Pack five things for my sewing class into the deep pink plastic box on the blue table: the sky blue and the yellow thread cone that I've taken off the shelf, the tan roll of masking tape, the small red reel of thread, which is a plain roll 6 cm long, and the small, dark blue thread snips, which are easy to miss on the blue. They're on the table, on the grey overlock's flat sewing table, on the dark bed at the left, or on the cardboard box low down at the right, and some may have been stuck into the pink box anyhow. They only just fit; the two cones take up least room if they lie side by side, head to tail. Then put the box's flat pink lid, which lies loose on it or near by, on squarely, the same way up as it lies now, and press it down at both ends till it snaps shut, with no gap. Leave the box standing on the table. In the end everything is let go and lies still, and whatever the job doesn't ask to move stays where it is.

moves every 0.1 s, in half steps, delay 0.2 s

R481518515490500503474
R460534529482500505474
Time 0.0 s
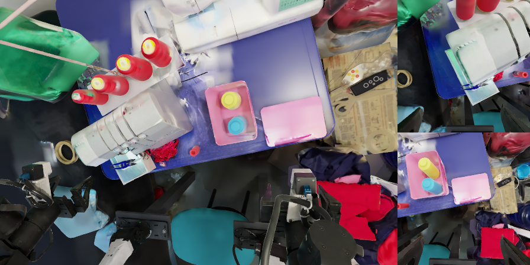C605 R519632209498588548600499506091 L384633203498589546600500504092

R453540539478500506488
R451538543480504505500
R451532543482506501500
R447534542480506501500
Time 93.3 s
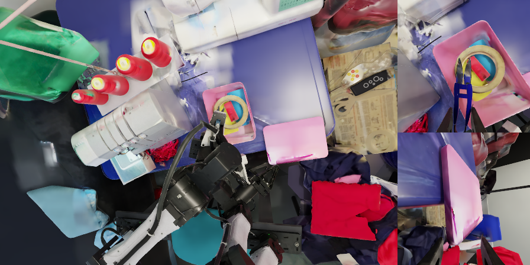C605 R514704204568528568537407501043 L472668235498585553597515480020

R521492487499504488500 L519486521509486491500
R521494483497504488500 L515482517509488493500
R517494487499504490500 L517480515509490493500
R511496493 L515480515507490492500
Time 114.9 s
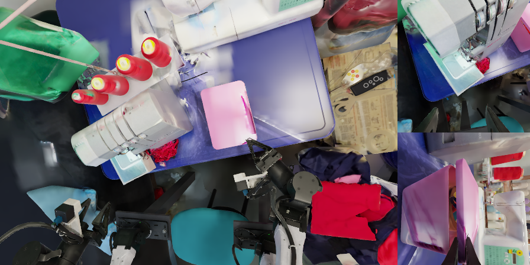C605 R493678227431527567495406533007 L397640186507579561599500489055

R500508500
R500508500
R502508502
R502508502
R502508502
R502506500
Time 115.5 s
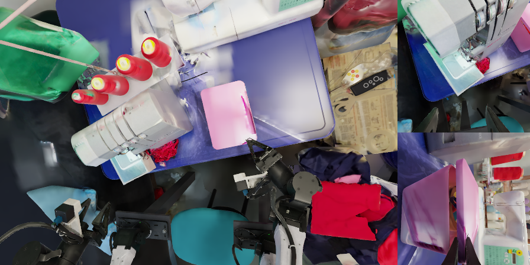C605 R493678227431527567495406533007 L397640186507579561599500489055

R502506500
R502506500
R502506500
R502506500
R502506500
R502504500
R502504500
hold
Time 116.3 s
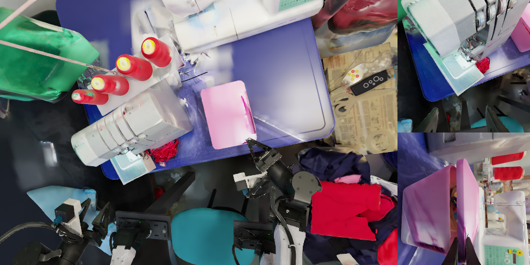C605 R493678227431527567495406533007 L397640186507579561599500489055

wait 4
R500496500500500498514
R500490500500500498511
R500482500506498498508
R500476500508496499500
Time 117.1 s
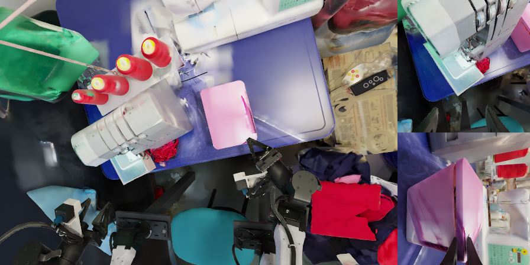C605 R494680226433530568496407537018 L397640186507579561599500489055

R505472490508496499500
R509470481510496499500
R519444463512494499512
R527410452520494499512
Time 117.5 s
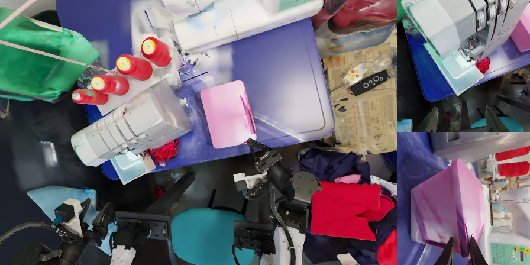C605 R495681224434533567497409542017 L397640186507579561599500489055

R514388471518498499506
R499388492508500501500
R491408511496508502500
R496418524494516500500
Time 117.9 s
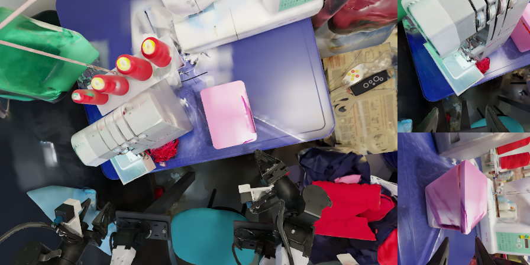C605 R499676217437539568502414551029 L397640186507579561599500489055

R494436524488520499500
R498442524484524501500
R498442524484526501500
R500440524484528501500
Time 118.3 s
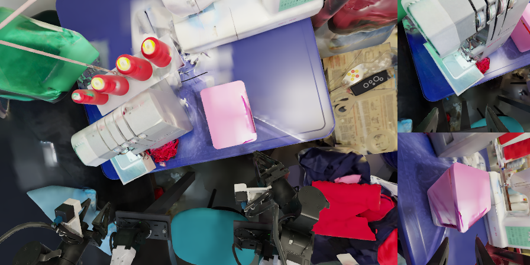C605 R498673217445551566508424565029 L397640186507579561599500489055

R498438524484528501500
R498438526486530503500
R496442528484528503500
R494448526480528505500
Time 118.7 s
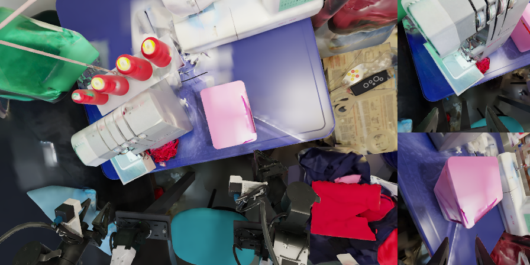C605 R498672217456564562519439577029 L397640186507579561599500489055

R490450527480528505500
R488448529482530505500
R486448531484530505500
R486450533482530503500
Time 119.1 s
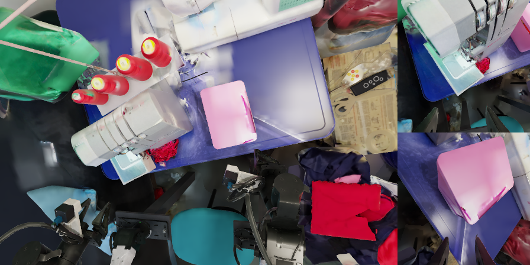C605 R498672218466578553532457584029 L397640186507579561599500489055

R482452535482530503500
R477452537484530503500
R473454536484532503500
R471456536484532505500
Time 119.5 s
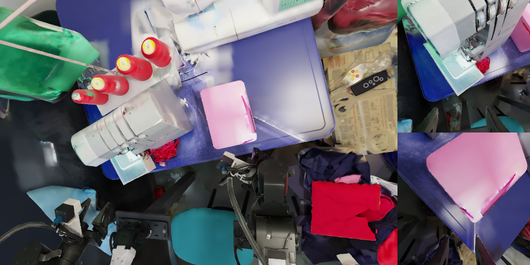C605 R497671218475588542543472586029 L397640186507579561599500489055

R467458540484534505500
R463460540484534505500
R459464541486536503500
R457468541486536503500
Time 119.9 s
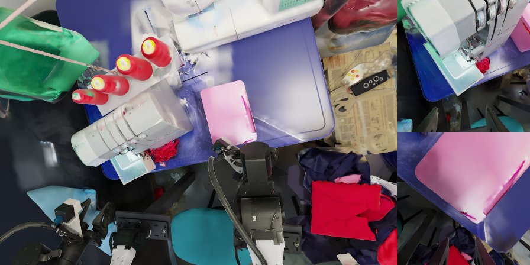C605 R493671220486596524559488580029 L397640186507579561599500489055

R455474539488536503500
R457476537492532503500
R460476533498528506500
R464474532502522506500
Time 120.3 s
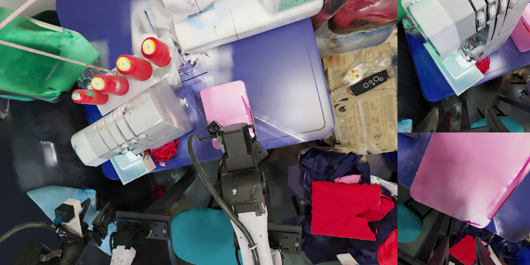C605 R489671223495599510573497569029 L397640186507579561599500489055

R466476528501518508500
R464478528501514508500
R464480526501514508500
R462480525501512508500
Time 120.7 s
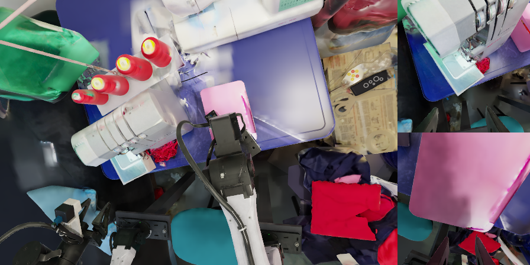C605 R487672225499600505581498559029 L397640186507579561599500489055

R466478524505508508500
R472476522509504511500
R477474518511500511500
R477472518511496511500
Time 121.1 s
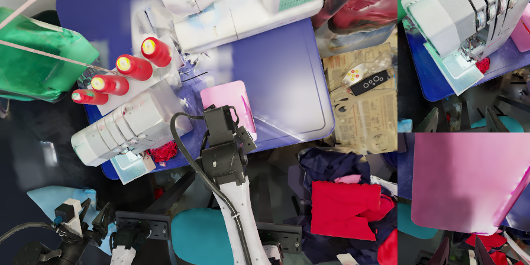C605 R485673226501600501584499554029 L397640186507579561599500489055

R477472518511496511500
R477472518511494511500
R479478513507494511500
R486486505503496508500
